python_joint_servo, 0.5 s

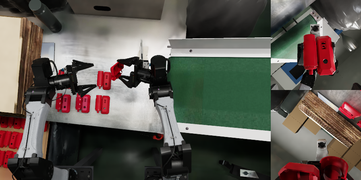R joints 8 115 86 -4 -60 110, 482 -16 213, 30 92 -27, -78 7 -62, 71. L joints 3 109 91 -35 69 -86, 446 93 245, 26 -92 -29, 76 0 65, 94. Camera 286 -92 1083, 12 1 -99, 0 -100 -1
right.servo_j([0.140, 2.003, 1.493, -0.067, -1.051, 1.919])
right.gripper.move(0.071)
left.servo_j([0.047, 1.904, 1.580, -0.611, 1.204, -1.496])
left.gripper.move(0.094)

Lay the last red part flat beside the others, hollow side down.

right.servo_j([0.134, 1.999, 1.503, -0.029, -1.082, 1.921])
right.gripper.move(0.060)
left.servo_j([0.040, 1.908, 1.614, -0.579, 1.300, -1.595])
